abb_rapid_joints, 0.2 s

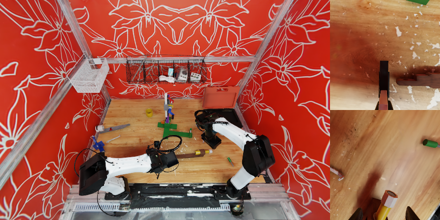R joints 27 95 73 -78 13 85, 241 -223 101, -6 -27 -96, -84 -50 19, 48. L joints -68 79 45 -47 -28 -72, 162 108 66, 49 5 -87, 11 -99 1, 6. Camera -138 59 881, 65 1 -76, 0 -100 -1
T_ROB_R: MoveAbsJ [27.4,95.4,72.6,-77.6,12.5,85.5], vmax, fine, tool0;
T_ROB_R: g_MoveTo 48.0;
T_ROB_L: MoveAbsJ [-67.8,78.7,45.1,-46.9,-28.5,-72.0], vmax, fine, tool0;
T_ROB_L: g_MoveTo 5.8;

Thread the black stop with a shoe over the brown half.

T_ROB_R: MoveAbsJ [23.1,96.0,73.5,-78.8,4.9,59.1], vmax, fine, tool0;
T_ROB_R: g_MoveTo 47.7;
T_ROB_L: g_MoveTo 0.0;
